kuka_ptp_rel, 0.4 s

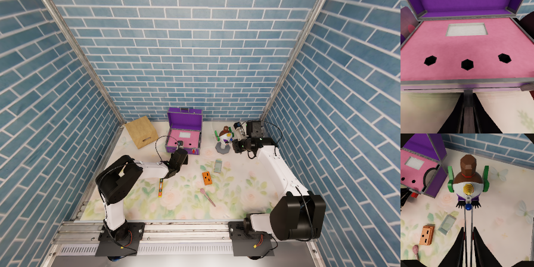R joints 2 82 70 -42 -10 -14, 376 -265 189, 57 19 -80, 32 -95 -1, 17. L joints -41 115 56 18 -29 -22, 413 49 37, 82 -8 -57, -10 -100 0, 14. Camera -54 -58 801, 64 -1 -77, -1 -100 1

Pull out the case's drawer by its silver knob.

R: GRIP(14.3)
L: PTP_REL {A1 -4.47, A2 -6.23, A3 -8.14, A4 0.06, A5 -3.29, A6 -3.51}
L: GRIP(0.0)
